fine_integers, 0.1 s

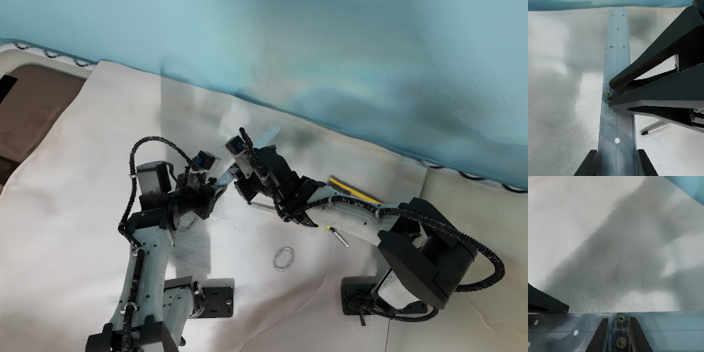R 306 123 119, 51 65 -56, 74 -66 -9, 17. L 265 164 118, 54 -57 -62, -63 -76 15, 31. Camera -7 53 867, 36 0 -93, -2 -100 -1
30601,12307,11913,-22385,-9407,-11302,1671,26547,16351,11786,23801,-7644,10687,3102

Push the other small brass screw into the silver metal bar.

31192,13068,13578,-21889,-9381,-11881,1728,26547,16351,11786,23801,-7644,10687,0
